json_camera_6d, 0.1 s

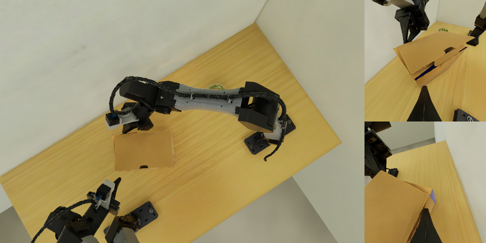R -188 31 801, -61 61 50, -53 -79 32, 0. L -206 192 772, 41 -70 59, 88 47 -6, 0. Camera 949, 0 -12 -99
{"right": {"position": [-0.188, 0.031, 0.801], "rotation": [-0.586, 0.067, -0.807, -0.528, -0.787, 0.318], "gripper": 0.000}, "left": {"position": [-0.206, 0.192, 0.772], "rotation": [0.231, -0.545, -0.806, 0.883, 0.465, -0.062], "gripper": 0.000}}

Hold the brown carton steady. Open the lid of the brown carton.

{"right": {"position": [-0.188, 0.031, 0.801], "rotation": [-0.587, 0.067, -0.807, -0.529, -0.787, 0.319], "gripper": 0.000}, "left": {"position": [-0.204, 0.171, 0.773], "rotation": [0.210, -0.501, -0.840, 0.878, 0.474, -0.063], "gripper": 0.000}}
